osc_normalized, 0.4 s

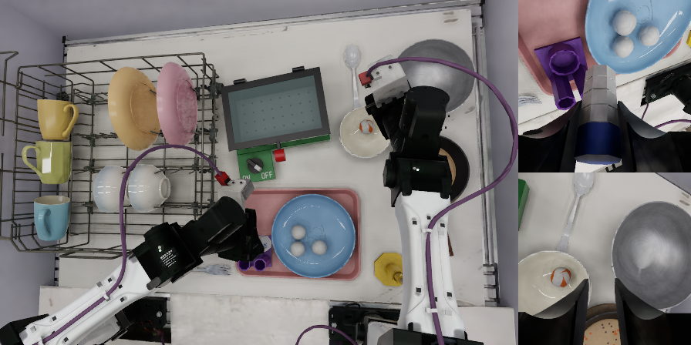R 482 -339 154, 75 12 -65, 36 -90 25, 26. L 193 -48 144, 5 -38 -92, -10 -92 37, 34. Camera 288 -206 876, 8 19 -98, 0 -98 -19

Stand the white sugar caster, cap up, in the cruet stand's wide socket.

[0.041, -0.026, -0.104, 0.018, 0.033, -0.047, 0.43, -0.016, 0.025, -0.092, 0.038, 0.026, 0.010, 1.00]
